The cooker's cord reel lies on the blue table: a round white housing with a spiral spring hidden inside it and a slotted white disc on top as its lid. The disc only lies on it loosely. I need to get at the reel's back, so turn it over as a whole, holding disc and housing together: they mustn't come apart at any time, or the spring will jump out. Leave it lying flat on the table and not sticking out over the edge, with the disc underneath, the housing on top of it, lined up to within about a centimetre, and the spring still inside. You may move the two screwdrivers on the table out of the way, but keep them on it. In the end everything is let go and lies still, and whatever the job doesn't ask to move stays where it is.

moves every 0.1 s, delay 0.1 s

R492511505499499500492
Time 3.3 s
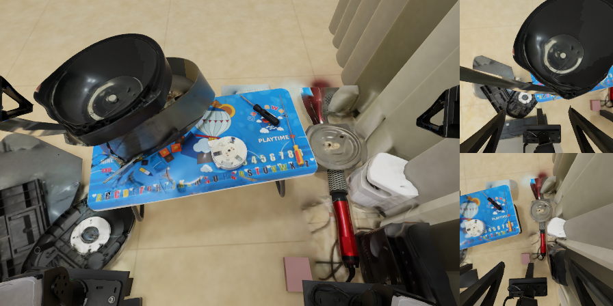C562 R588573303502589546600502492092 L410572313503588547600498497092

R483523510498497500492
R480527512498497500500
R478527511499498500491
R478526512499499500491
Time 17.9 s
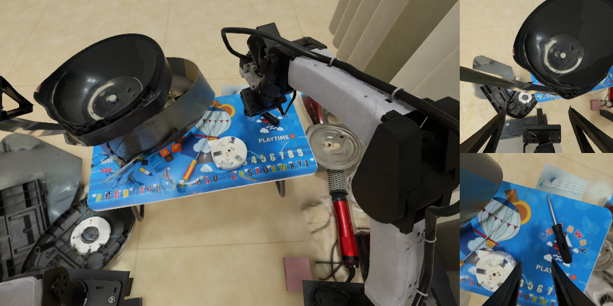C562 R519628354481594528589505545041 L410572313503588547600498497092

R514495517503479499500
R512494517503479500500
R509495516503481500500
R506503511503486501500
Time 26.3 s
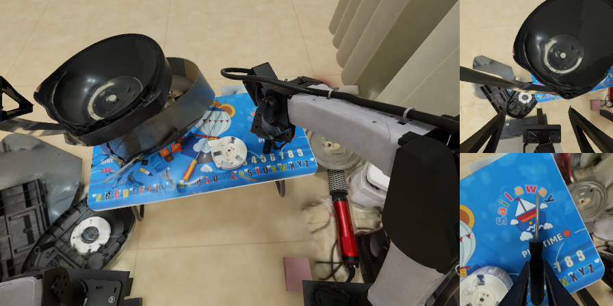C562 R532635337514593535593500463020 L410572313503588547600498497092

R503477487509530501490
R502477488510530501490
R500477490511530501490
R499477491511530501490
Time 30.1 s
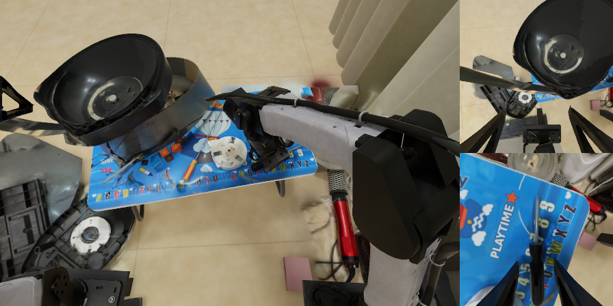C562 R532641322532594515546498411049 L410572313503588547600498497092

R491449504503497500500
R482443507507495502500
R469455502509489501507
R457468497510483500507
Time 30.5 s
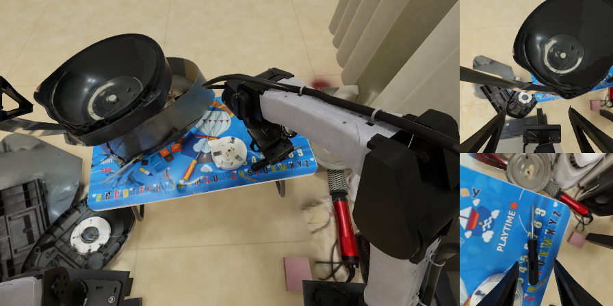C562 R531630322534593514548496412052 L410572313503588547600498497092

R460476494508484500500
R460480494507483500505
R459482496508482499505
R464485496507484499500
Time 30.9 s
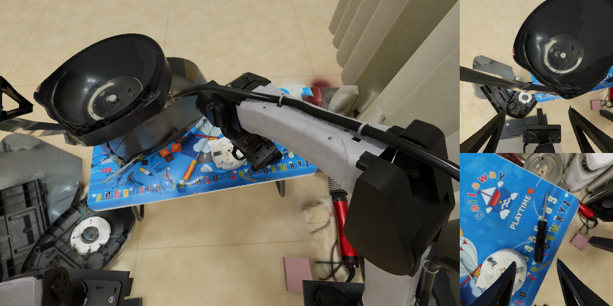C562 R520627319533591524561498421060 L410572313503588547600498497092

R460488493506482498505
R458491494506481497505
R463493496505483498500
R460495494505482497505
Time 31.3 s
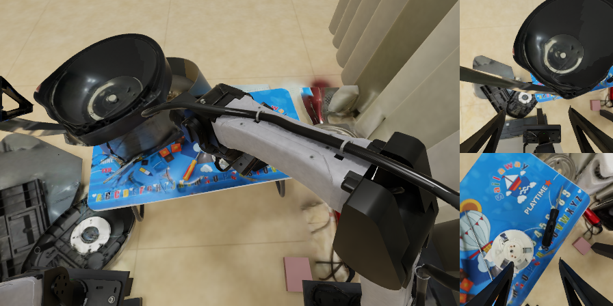C562 R508626316531589533574500433064 L410572313503588547600498497092

R458496494505481497505
R462496495505483497500
R469508495504486498500
R477517499504490499500
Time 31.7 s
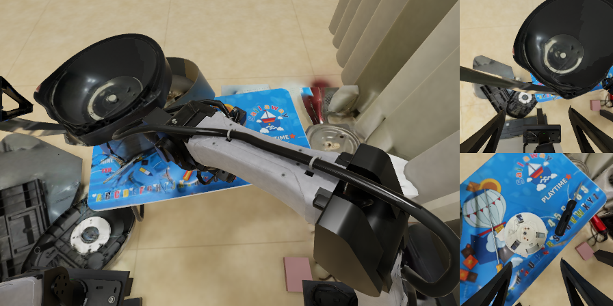C562 R498628315527587541583500444069 L410572313503588547600498497092

R483522499502492498500
R492519494500493496500
R494517494500495496500
R495514495500496498500
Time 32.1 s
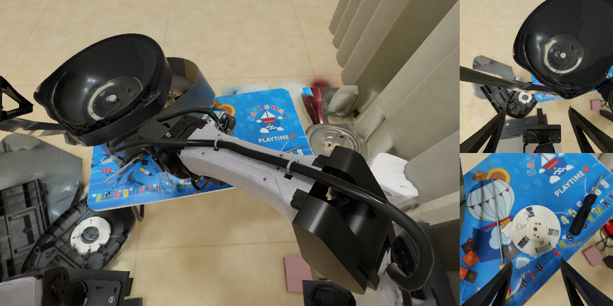C562 R495634316526586543585501447069 L410572313503588547600498497092

R494515496500496498500
R495515495500496498500
R495513495500496498500
R496511495500496498500
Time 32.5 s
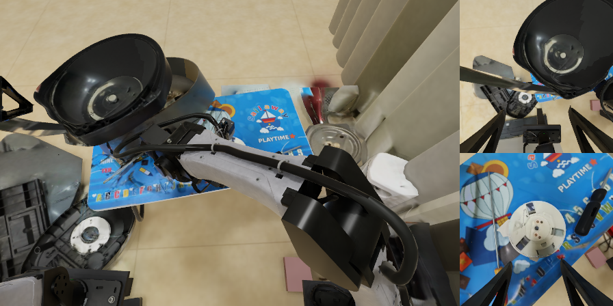C562 R495639316526586544585501448069 L410572313503588547600498497092

R496510495500496498500
R496510495500496498500
R495509495500497498500
R495507495500497498500
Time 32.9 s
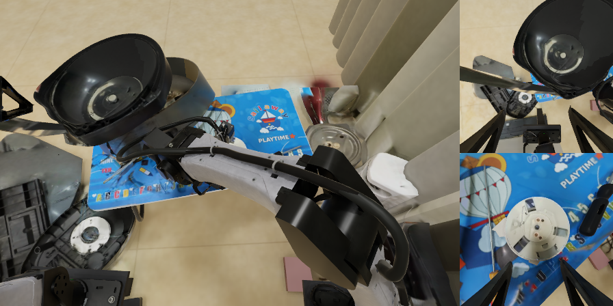C562 R495641316526586544585501448069 L410572313503588547600498497092

R495504495500497499500
R495501495500497499500
R495500495500497499500
R495500495500497499500
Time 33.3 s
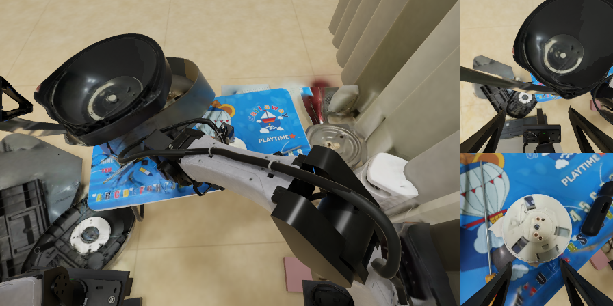C562 R495642316526586543585500448069 L410572313503588547600498497092

R495500495500497499500
R495500495500497499500
R495500495500497499500
R496500496500497499500
R497500498
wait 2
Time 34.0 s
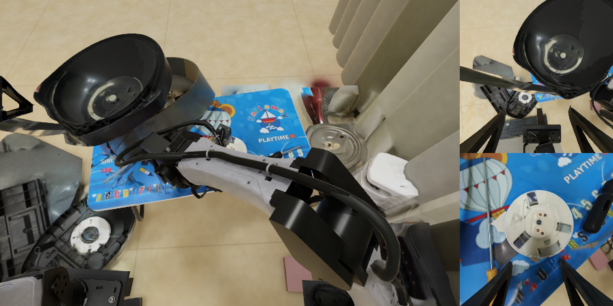C562 R494642315526586544586500450069 L410572313503588547600498497092

hold
R504500505501501500500
R508501511
R514501517500503500500
R518501520500504499500
R526501530500505500500
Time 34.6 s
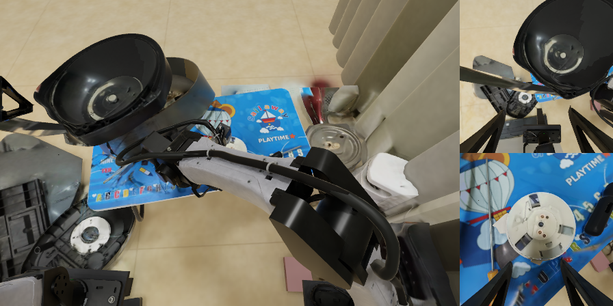C562 R495643318526586544586500449069 L410572313503588547600498497092

R529500535500505500500
R532500537500504500500
R534500537500504499500
R525500526
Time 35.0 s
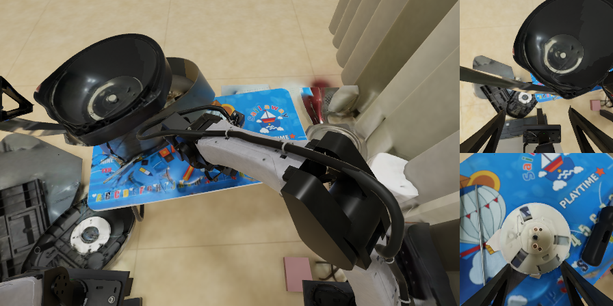C562 R504643329528586544583501445069 L410572313503588547600498497092

R526501525
R527500528500502499500
R524500522
R529501525500503499500
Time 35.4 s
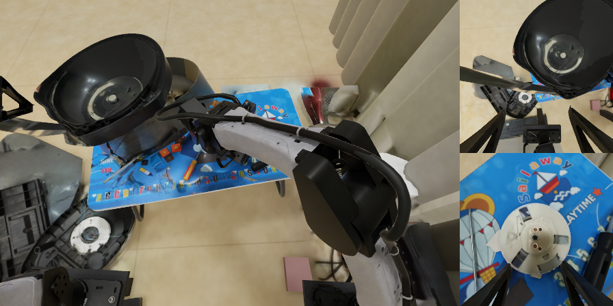C562 R512643335530585543582499443069 L410572313503588547600498497092

R530499529502503500500
R525499523
R531500523501503498500
R533500525501503498500
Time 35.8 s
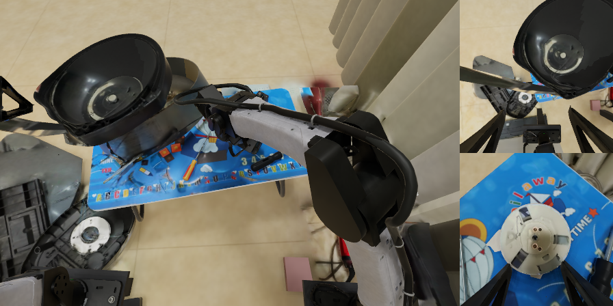C562 R517643342531585544581501442069 L410572313503588547600498497092

R528501520501502498500
R533501522501503498500
R535500523502503497500
R530501519501503497500
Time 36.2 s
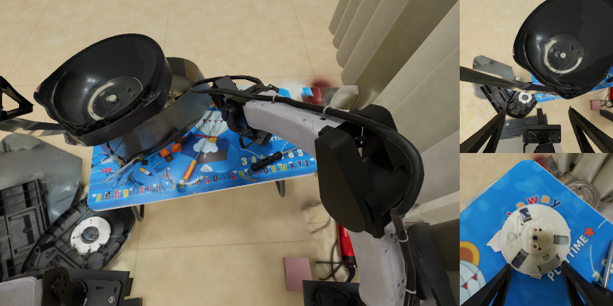C562 R526642349532583545580502440069 L410572313503588547600498497092

R531502517500503497500
R528502516501503498500
R526499517502502499500
R525498515502503499500
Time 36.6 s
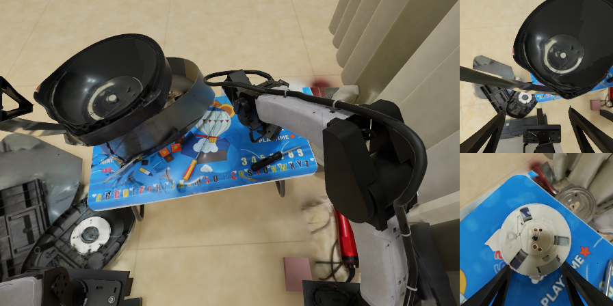C562 R532643353535582545579500438069 L410572313503588547600498497092

R523500511
R520500509
R518501508
R517501507500502499500
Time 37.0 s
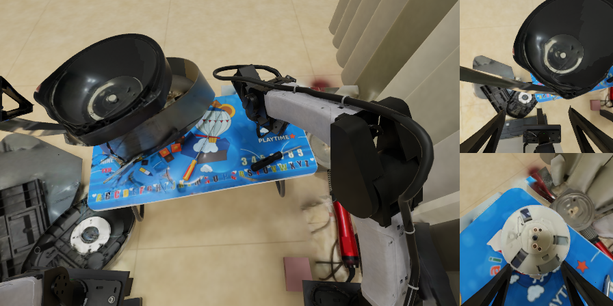C562 R537643357536581546578501437069 L410572313503588547600498497092

R517502507
R517502507
R517501507501503499500
R514501506
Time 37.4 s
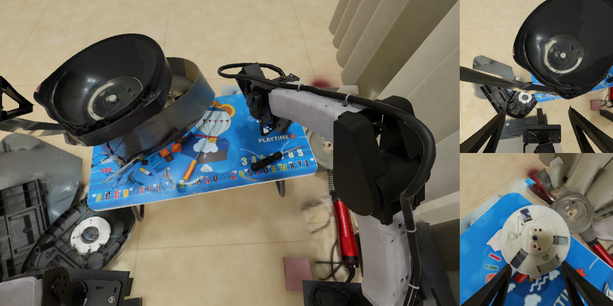C562 R540643358537581546578500437069 L410572313503588547600498497092

R511501504
R509501504
R509500504
R509500504
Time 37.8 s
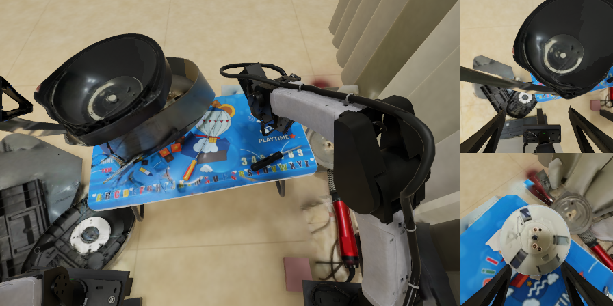C562 R541643358538581545577500437069 L410572313503588547600498497092

R509499504
R509499504
R509499504
R509499504
R509499504
R508499503
R505499502
R502500501
R502500501
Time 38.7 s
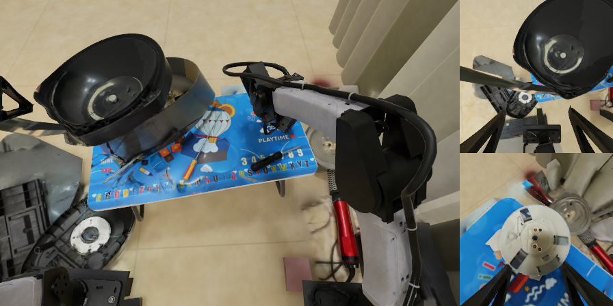C562 R542643359538581545577500436069 L410572313503588547600498497092

R502500501
R502499501
R502500501
R502500501
R502500501
R502499501
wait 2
R504500503
R506500505
R508500506
R508500506
R506499506
R503499504
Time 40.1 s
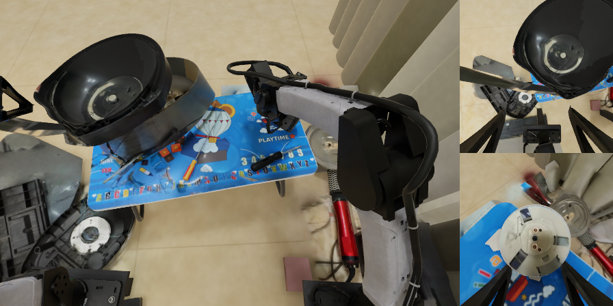C562 R545643360539580545576499435069 L410572313503588547600498497092

R500499503
R499498503
R498498503
R498498503
R498498503
R498498503
R498498503
R498498503
R498498503
R498498503
R498497503
R498497502
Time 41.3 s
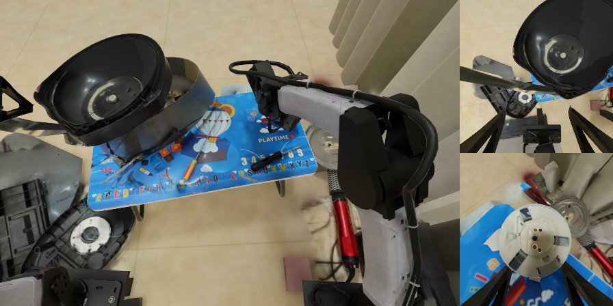C562 R546644361539580545576499435069 L410572313503588547600498497092

R498498502
R498498501
R498498501
R492496495
R485494490
R480485485
R477477481500500500500
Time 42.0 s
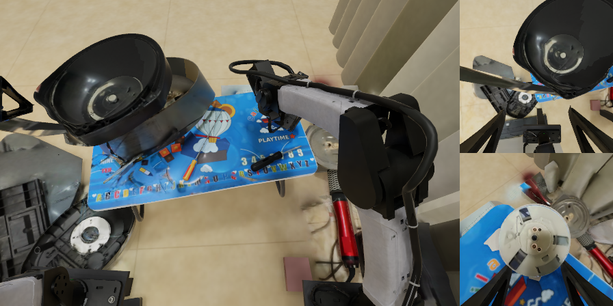C562 R546644359540581543576497435069 L410572313503588547600498497092

R477458486
R480441493505500502500
R486440501510503511500
R490445504512505518500
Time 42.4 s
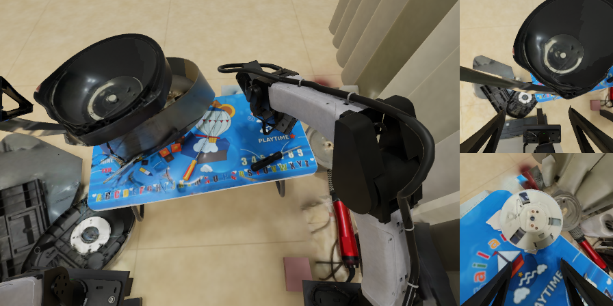C562 R542639354541583539576492436069 L410572313503588547600498497092

R493455502511506524500
R495466498509506526500
R502474494506505527500
R502478492505504528500
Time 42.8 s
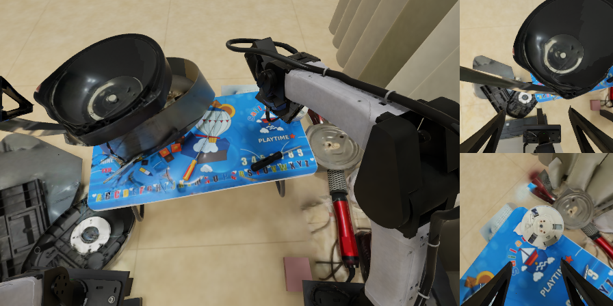C562 R540628357526584547572515432069 L410572313503588547600498497092

R501478492506503528500
R500478492506502528500
R501479491506501528500
R502480491507500528500
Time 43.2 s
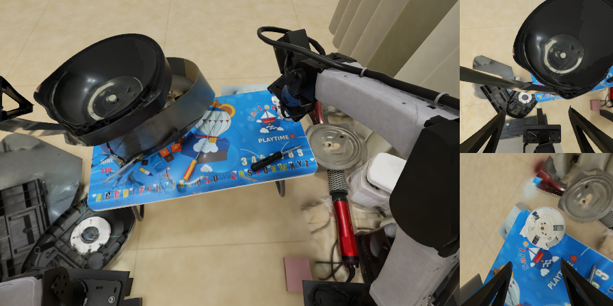C562 R543624358507584553562538431069 L410572313503588547600498497092

R503481490507498528500
R503482490507497528500
R503483489507495528500
R503484489508494527500
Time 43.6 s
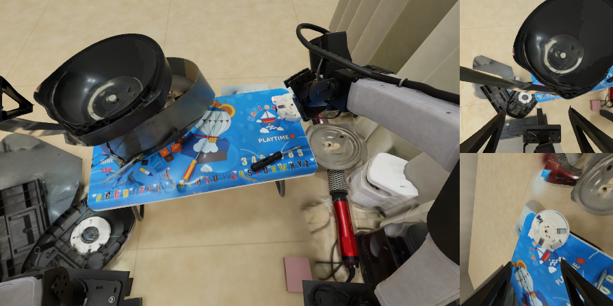C562 R547622359488578562548559435069 L410572313503588547600498497092

R503485488509493527500
R503486488509492527500
R504488488509490526500
R504489487509489526500
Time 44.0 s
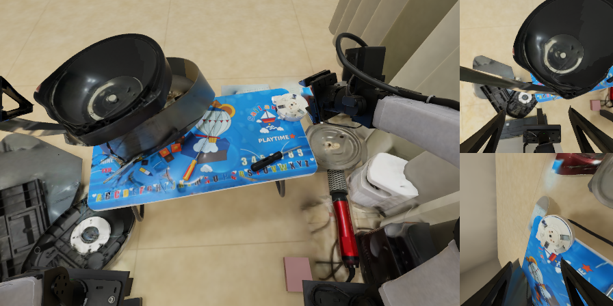C562 R554621360470564570533576444069 L410572313503588547600498497092

R503490487510487524500
R502493486510485523500
R501499486509484522500
R501509486507483521500
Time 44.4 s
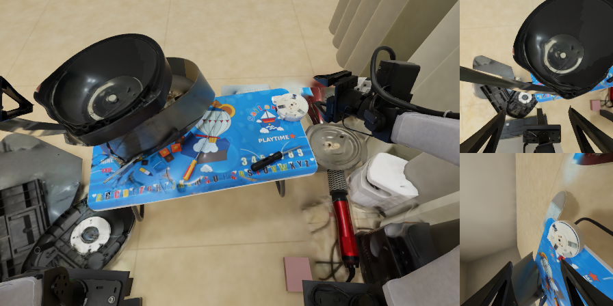C562 R561616362451540578517592464069 L410572313503588547600498497092

R500517484505482519500
R500518484505481518500
R499517484506481516500
R499517484506480515500
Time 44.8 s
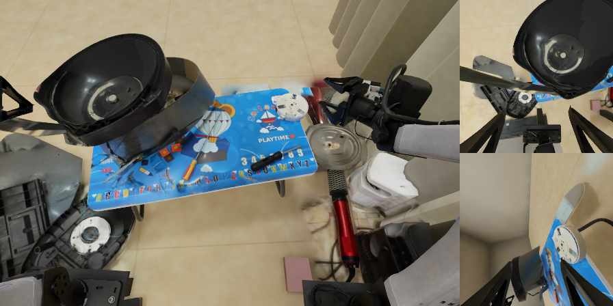C562 R566620363438521575508598479069 L410572313503588547600498497092

R498520485505479513500
R498519487506478511500
R498518490508477508500
R498518491509476507500
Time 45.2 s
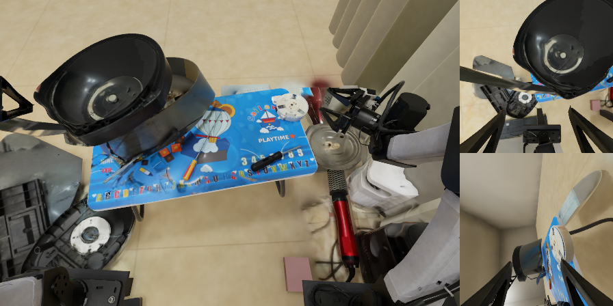C562 R569628362425506566501600492069 L410572313503588547600498497092

R495519490505481505500
R492521489499485504500
R491515491498489503500
R493509494500492501500
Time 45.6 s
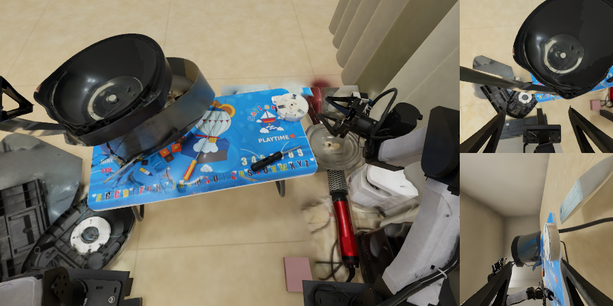C562 R569634361418500557499600497069 L410572313503588547600498497092

R494508495499494501500
R495508496500494501500
R495508496500495501500
R495509496499495501500
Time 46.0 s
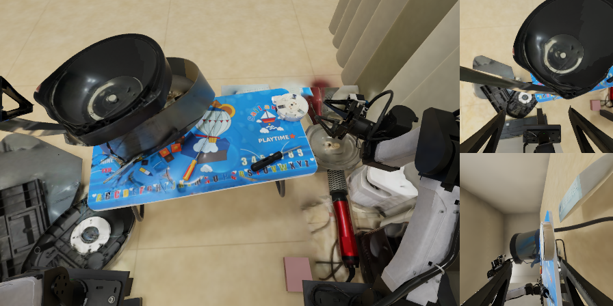C562 R569638362416499554499600499069 L410572313503588547600498497092

R495508496499495501500
R495504497500496501500
R495502496500496501500
R495500495499496501500
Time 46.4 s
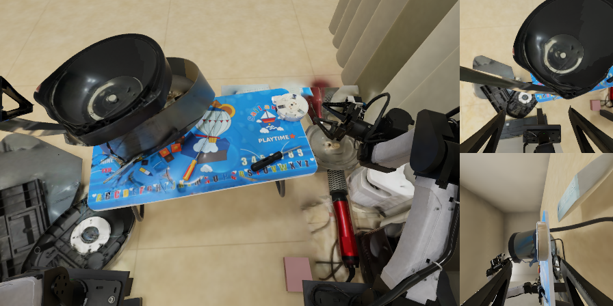C562 R569640362415499553498600499069 L410572313503588547600498497092

R495499496498496501500
R495499496499496500500
R495499496499497500500
R496497496500497500500
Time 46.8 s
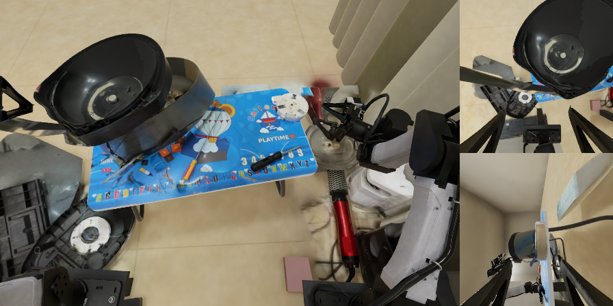C562 R569641361415499553498600497069 L410572313503588547600498497092

R496497496501497500500
R495497496501497500500
R495497496500497500500
R496498496499497500500
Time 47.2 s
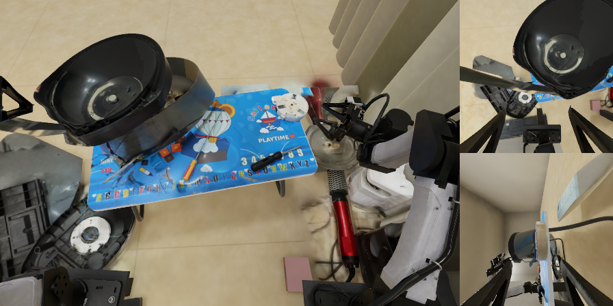C562 R569641361415499553498600499069 L410572313503588547600498497092

R496498496499497500500
R496497496500497500500
R496496496501497500500
R495496496501497500500
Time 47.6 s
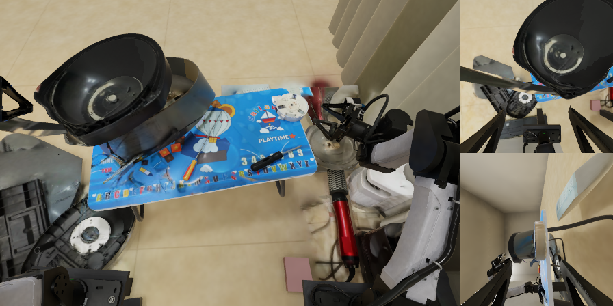C562 R569641361415499553498600497069 L410572313503588547600498497092

R486498499501497500500
R479500502500497500500
R477502504499497501500
R473503505499497501500
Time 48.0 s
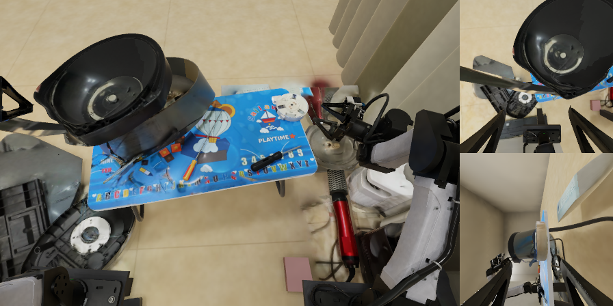C562 R568641362415499553498600499069 L410572313503588547600498497092

R475504505498497501492
R479503505498498501492
R483501505499498500495
R483502504
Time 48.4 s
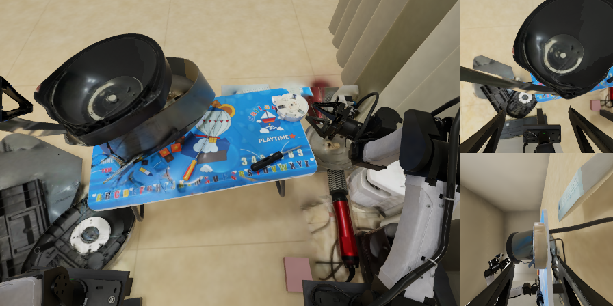C562 R563642364414499552498600499062 L410572313503588547600498497092

R483502504
R482503503
R484503502
R486502501499498500492
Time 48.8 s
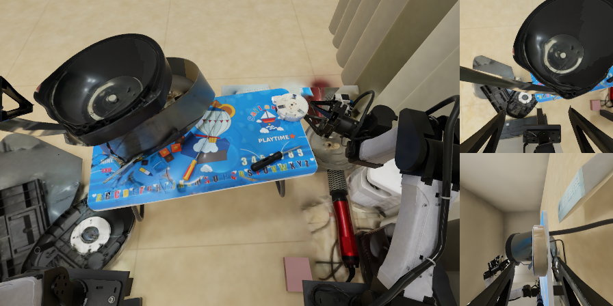C562 R560642366415499552498600499061 L410572313503588547600498497092

R488501500499498500492
R489501499500497500484
R489500498500497500484
R489501498500497500484
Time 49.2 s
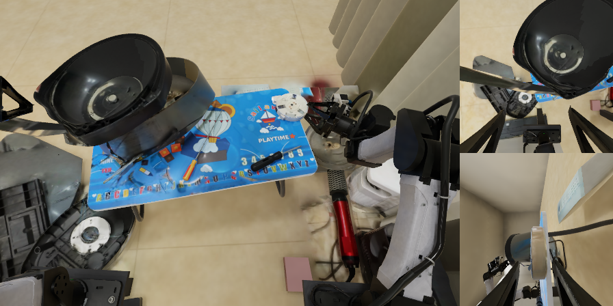C562 R560643366415499553498600498040 L410572313503588547600498497092

R489500497500497500484
R489500497499497500484
R489500497500497500484
R489500497500497500485
